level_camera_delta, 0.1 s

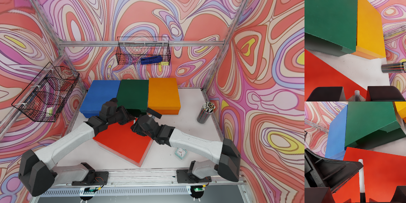R -104 661 339, -55 54 64, 71 70 2, 32. L -113 664 406, 53 56 63, 71 -71 3, 7. Camera 866, 0 77 64, 100 0 0

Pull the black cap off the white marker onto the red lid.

R504504500500500500483 L499499500500500500493
